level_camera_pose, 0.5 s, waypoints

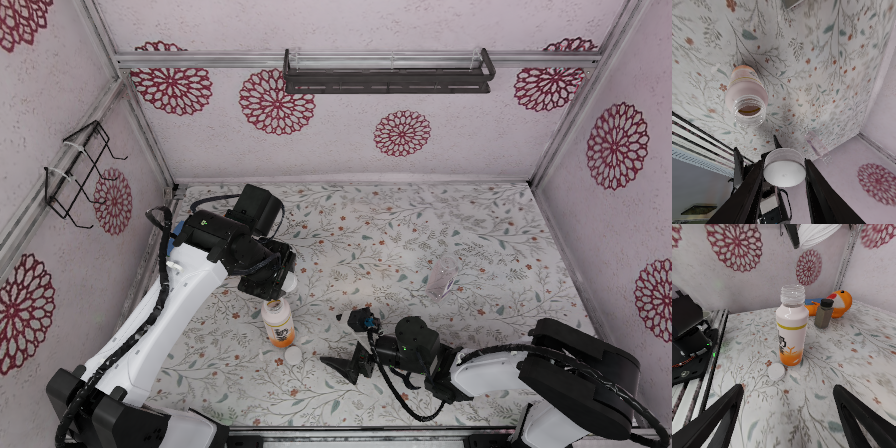R -4 761 320, -92 25 32, 33 2 94, 90. L -101 634 384, 30 92 26, 35 -35 87, 38. Camera 878, 0 77 64, 100 0 0
R499690330408525532533502594090 L475659346530592526535465587038

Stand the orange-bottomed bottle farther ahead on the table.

R495694331413528539541501591090 L468661344511598515526483595027
